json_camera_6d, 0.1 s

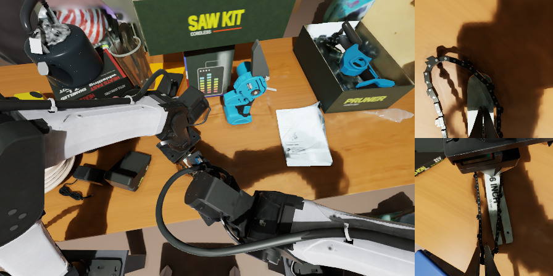R -4 129 489, -35 -3 94, 81 -52 28, 4. L -69 48 592, 5 40 92, 71 -66 25, 0. Camera 556, -1 -49 -87
{"right": {"position": [-0.004, 0.129, 0.489], "rotation": [-0.479, -0.854, -0.206, 0.806, -0.520, 0.283], "gripper": 0.004}, "left": {"position": [-0.069, 0.048, 0.592], "rotation": [-0.706, -0.635, 0.314, 0.707, -0.663, 0.246], "gripper": 0.000}}

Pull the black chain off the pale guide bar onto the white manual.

{"right": {"position": [-0.004, 0.129, 0.489], "rotation": [-0.479, -0.853, -0.205, 0.805, -0.520, 0.284], "gripper": 0.000}, "left": {"position": [-0.079, 0.072, 0.606], "rotation": [-0.704, -0.632, 0.324, 0.711, -0.630, 0.314], "gripper": 0.000}}
